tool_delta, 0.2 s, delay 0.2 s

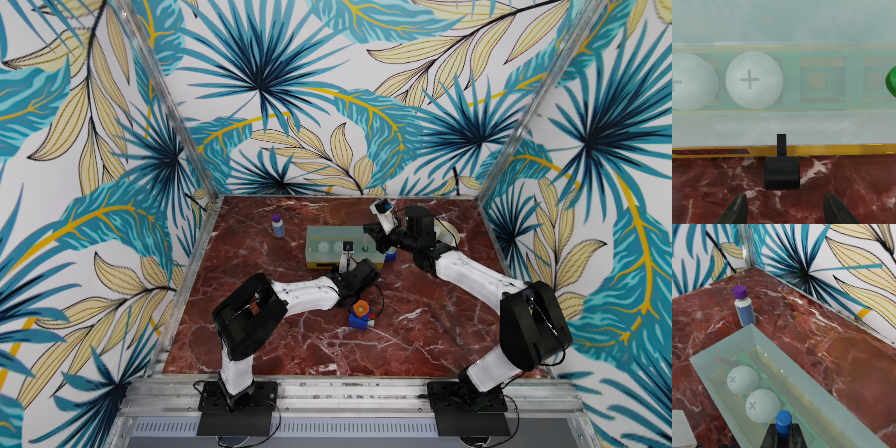R 104 677 521, -70 38 60, 67 5 74, 7. L 43 806 452, 1 65 76, 100 0 -1, 43. Camera 889, 1 78 62, 100 -1 0

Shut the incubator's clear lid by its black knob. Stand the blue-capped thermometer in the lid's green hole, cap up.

R487500500500505499493 L500500500500500500501
